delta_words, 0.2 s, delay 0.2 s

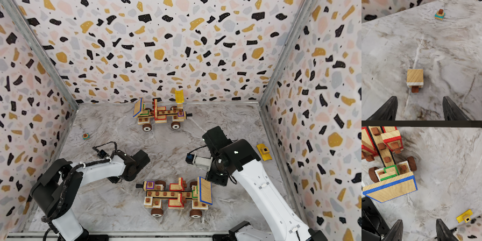R 99 683 312, -11 97 24, 31 -19 93, 45. L -346 833 417, -68 58 45, 54 -3 84, 58. Camera 907, -2 77 63, 100 3 0

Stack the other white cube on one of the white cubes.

R right 0 tipaway 0 open 1 L left 4 down 15 near 6 tipnear 3 ccw 1 tipright 1 open 1
